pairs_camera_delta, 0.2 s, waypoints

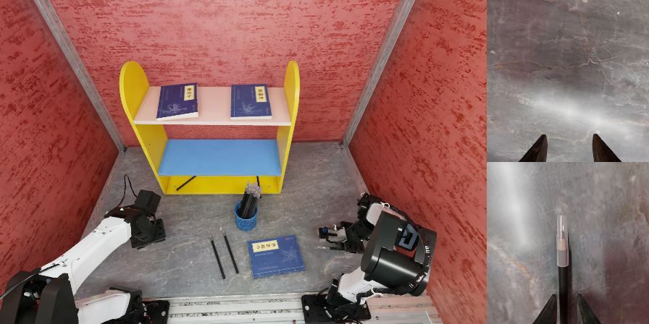R 349 305 837, -20 64 74, 8 -75 66, 19. L -312 267 806, -9 48 87, 93 -27 24, 41. Camera 855, 0 -66 -75

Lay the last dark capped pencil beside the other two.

R: position x=-1 y=+11 z=+8 rotation rx=-0.4 ry=+0.1 rz=+0.7 grip=+1 | L: position x=+0 y=+1 z=-1 rotation rx=+0.3 ry=+0.1 rz=+0.1
